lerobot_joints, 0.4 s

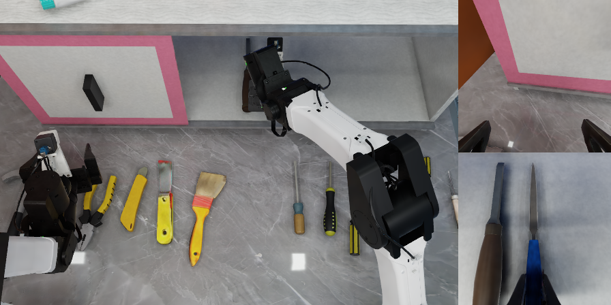R joints 28 126 98 -25 18 23, 518 -93 73, 63 -3 -78, -3 -100 1, 17. L joints -1 90 15 58 -13 -2, 361 339 84, 92 22 -34, 20 -98 -8, 96. Camera -1 -9 879, 42 1 -91, 0 -100 -1
{"right_j1.pos": 27.5, "right_j2.pos": 126.4, "right_j3.pos": 97.8, "right_j4.pos": -24.9, "right_j5.pos": 18.3, "right_j6.pos": 22.7, "right_grip.pos": 18, "left_j1.pos": -1.1, "left_j2.pos": 90.1, "left_j3.pos": 14.6, "left_j4.pos": 57.8, "left_j5.pos": -13.1, "left_j6.pos": -1.6, "left_grip.pos": 100}

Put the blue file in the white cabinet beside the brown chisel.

{"right_j1.pos": 27.3, "right_j2.pos": 128.3, "right_j3.pos": 97.5, "right_j4.pos": -22.4, "right_j5.pos": 16.6, "right_j6.pos": 22.5, "right_grip.pos": 0, "left_j1.pos": -1.1, "left_j2.pos": 90.1, "left_j3.pos": 14.6, "left_j4.pos": 57.8, "left_j5.pos": -13.1, "left_j6.pos": -1.6, "left_grip.pos": 100}
